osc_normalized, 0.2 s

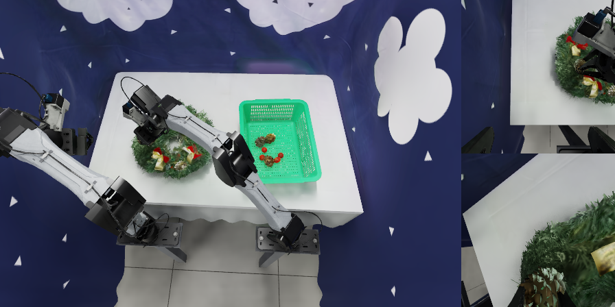R 298 278 123, -1 56 -83, 85 -43 -29, 25. L 186 397 307, 55 -1 -83, -1 -100 1, 92. Camera -171 -43 953, 46 2 -89, 4 -100 1

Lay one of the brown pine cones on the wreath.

[0.002, 0.003, -0.109, 0.002, -0.004, 0.001, 1.00, 0.000, 0.000, 0.000, 0.000, 0.000, 0.000, -1.00]
